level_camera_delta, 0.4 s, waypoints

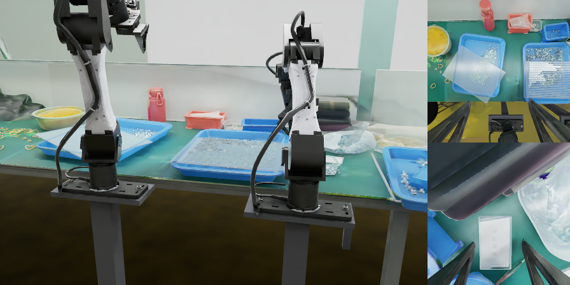R 285 392 1298, 28 92 26, 70 -1 -72, 74. L -243 94 1163, 10 88 46, 97 1 -23, 92. Camera 418, 0 30 95, 100 0 0

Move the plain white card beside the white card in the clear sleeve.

R500514497502500498501 L500500500500500500500
